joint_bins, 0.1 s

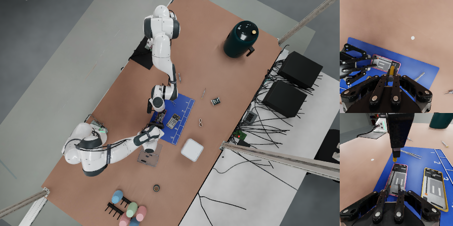R joints 1 33 34 -128 62 150 -138, 365 -105 20, -26 66 -71, 93 37 0, 30. L joints -48 30 -12 -106 8 135 90, 341 -19 91, 0 0 -100, -45 89 0, 14. Camera 513 -136 1423, -7 10 -99, 84 54 0

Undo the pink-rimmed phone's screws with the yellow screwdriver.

128 128 128 128 128 128 128 85 128 128 128 127 128 128 109 0
